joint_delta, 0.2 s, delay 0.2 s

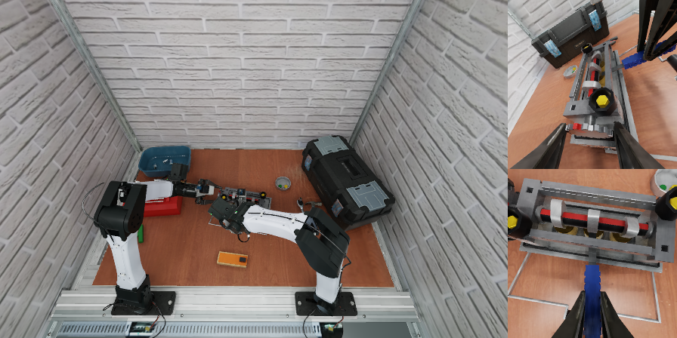R joints 58 104 72 -40 28 55, 277 -15 90, 53 -3 -85, -4 -100 1, 19. L joints -9 117 67 -8 65 82, 390 86 91, 7 -93 -36, -90 10 -44, 52. Camera -123 -59 886, 64 0 -77, 0 -100 1

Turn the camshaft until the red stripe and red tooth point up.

R512441443488503514481 L502497499502494495496
